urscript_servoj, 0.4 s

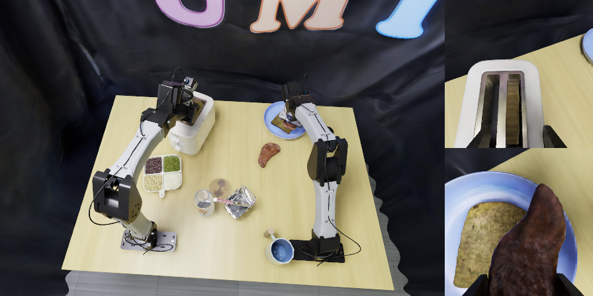R joints 12 138 122 -55 20 38, 542 -251 80, 37 -27 -89, -49 -87 6, 62. L joints -13 95 84 -30 6 6, 458 181 249, 70 -28 -65, -37 -93 -1, 50. Camera -100 44 1002, 46 1 -89, 6 -100 1
servoj([0.2142, 2.4004, 2.1256, -0.9663, 0.3482, 0.6561]) # right
rq_move(85) # right
servoj([-0.2343, 1.6558, 1.4667, -0.5302, 0.1124, 0.1004]) # left
rq_move(118) # left

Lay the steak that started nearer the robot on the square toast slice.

servoj([0.2455, 2.5202, 2.1910, -0.8473, 0.3697, 0.6952]) # right
rq_move(102) # right
rq_move(117) # left
